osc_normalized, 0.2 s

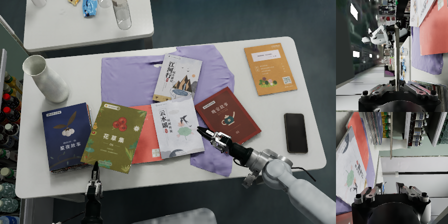R 454 -174 129, 70 71 -6, 5 4 100, 30. L 407 195 134, 98 -19 -4, -4 -1 -100, 6. Camera 185 -4 1133, 33 -7 -94, -20 -98 0

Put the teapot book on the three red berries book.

[-0.038, -0.178, -0.053, -0.023, 0.056, -0.270, 0.34, 0.065, 0.245, -0.017, 0.000, 0.039, 0.236, 1.00]
